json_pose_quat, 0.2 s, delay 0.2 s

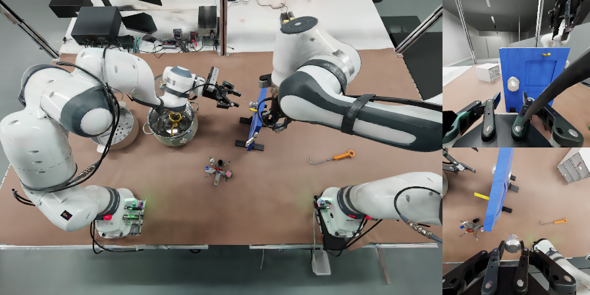R 248 -190 347, -14 -16 -98, 15 -98 14, 38. L 463 -56 205, -20 -94 -28, -98 21 0, 56. Camera -51 22 935, 35 1 -94, 0 -100 -1
{"right": {"position": [0.248, -0.190, 0.347], "rotation": [0.075, 0.992, 0.069, -0.078], "gripper": 0.038}, "left": {"position": [0.463, -0.056, 0.205], "rotation": [0.467, 0.503, -0.621, 0.378], "gripper": 0.056}}

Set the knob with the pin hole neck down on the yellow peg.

{"right": {"position": [0.194, -0.127, 0.346], "rotation": [0.069, 0.994, 0.010, -0.089], "gripper": 0.000}, "left": {"rotation": [0.468, 0.503, -0.621, 0.378]}}
